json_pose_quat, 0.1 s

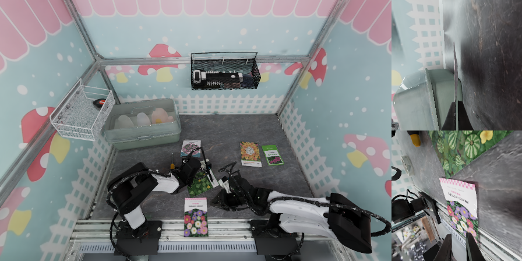R 95 -33 71, 0 78 -63, -13 -62 -77, 17. L 339 80 89, 92 -5 -40, -40 1 -92, 3. Camera -123 55 881, 63 -1 -78, -1 -100 1
{"right": {"position": [0.095, -0.033, 0.071], "rotation": [0.430, -0.901, 0.059, 0.028], "gripper": 0.017}, "left": {"position": [0.339, 0.080, 0.089], "rotation": [0.373, -0.579, 0.604, -0.402], "gripper": 0.003}}

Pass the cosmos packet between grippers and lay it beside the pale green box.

{"right": {"position": [0.059, -0.038, 0.055], "rotation": [0.406, -0.914, 0.003, 0.009], "gripper": 0.018}, "left": {"position": [0.340, 0.084, 0.062], "rotation": [0.384, -0.595, 0.599, -0.373], "gripper": 0.000}}
